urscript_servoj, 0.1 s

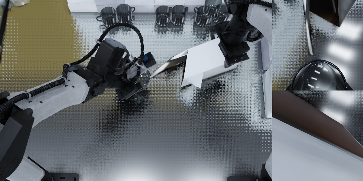R joints 12 124 100 -68 -5 81, 398 -213 63, -4 8 -100, -94 -35 1, 87. L joints -34 98 52 -8 19 26, 307 40 64, 27 -58 -77, -91 -41 -1, 51. Camera -9 16 852, 34 4 -94, 2 -100 -4
servoj([0.2017, 2.1569, 1.7490, -1.1843, -0.0881, 1.4117]) # right
rq_move(20) # right
servoj([-0.5849, 1.7142, 0.9057, -0.1446, 0.3384, 0.4564]) # left
rq_move(117) # left

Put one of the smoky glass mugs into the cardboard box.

rq_move(35) # right
servoj([-0.6011, 1.7785, 0.9930, -0.1939, 0.3877, 0.5001]) # left
rq_move(133) # left
